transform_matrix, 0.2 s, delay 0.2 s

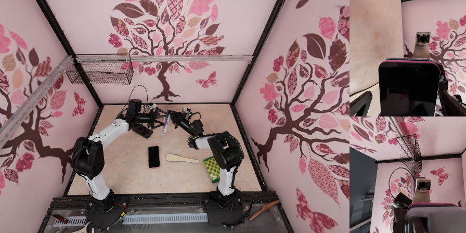R 424 -31 263, 58 76 29, 5 31 -95, 6. L 394 6 234, 14 -94 -32, -4 -33 94, 92. Camera -127 -41 893, 64 -2 -77, -3 -100 0
right matrix: 0.811 0.053 0.583 0.424 -0.567 0.315 0.761 -0.031 -0.143 -0.948 0.285 0.263; gripper: 0.006
left matrix: 0.989 -0.041 0.140 0.394 0.119 -0.332 -0.936 0.006 0.085 0.942 -0.324 0.234; gripper: 0.092

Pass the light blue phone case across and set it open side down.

right matrix: 0.811 0.053 0.583 0.424 -0.567 0.315 0.761 -0.031 -0.143 -0.948 0.286 0.263; gripper: 0.000
left matrix: 0.989 -0.049 0.141 0.393 0.117 -0.330 -0.937 0.007 0.092 0.943 -0.321 0.235
